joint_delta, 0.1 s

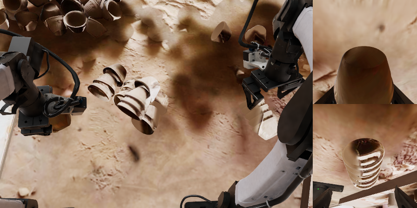R joints -18 110 89 -84 11 -36, 271 -352 99, -30 -9 -95, 32 -95 -1, 90. L joints -3 90 54 -56 0 81, 248 217 43, -1 1 -100, -99 -10 1, 71. Camera 7 -12 681, 40 -8 -91, -5 -100 7

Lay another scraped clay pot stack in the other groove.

R500500500500500500501 L487496608394511460497
